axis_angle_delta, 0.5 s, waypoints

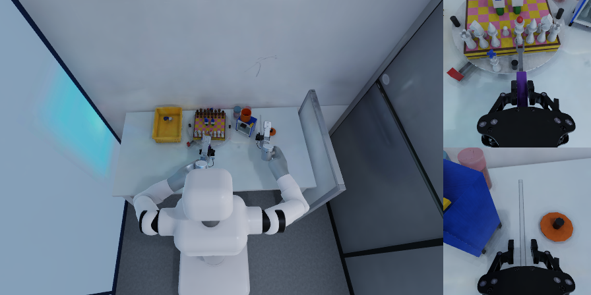R 617 -304 49, 82 -5 -58, -6 -100 0, 26. L 484 34 103, 80 -10 -59, -13 -99 0, 16. Camera -175 -29 1339, 47 -1 -88, 0 -100 1

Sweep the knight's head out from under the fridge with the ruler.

right gripper: 2.6
left position: 2.9 -0.2 0.2; rotation: 0.05 -0.66 0.75 0.3; gripper: 0.0
